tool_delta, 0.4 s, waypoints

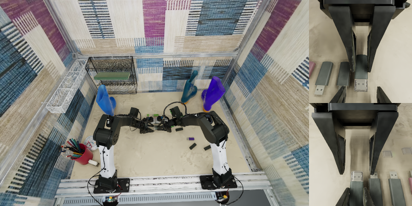R 17 865 473, -83 55 -3, -2 2 100, 18. L -28 867 472, 83 55 3, 4 -1 -100, 40. Camera 896, -1 77 64, 100 1 0

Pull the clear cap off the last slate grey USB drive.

R500500500499500500485 L502500503500507500501
